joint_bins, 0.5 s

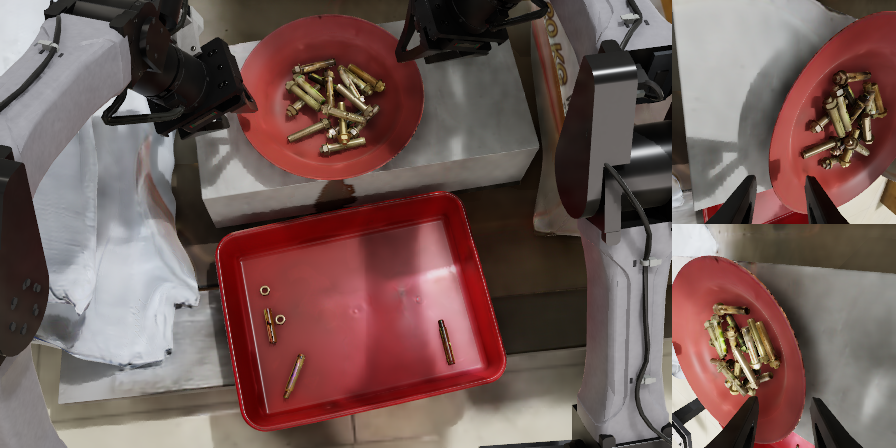R joints 5 137 123 -71 -30 -5, 473 -133 172, 2 51 -86, 19 -85 -49, 38. L joints -16 117 90 -46 22 -34, 416 80 166, 14 -41 -90, 22 -87 43, 36. Camera 1 -13 907, 34 -1 -94, -7 -100 -1

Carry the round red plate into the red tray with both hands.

128 128 128 128 128 128 108 131 135 137 126 132 129 100
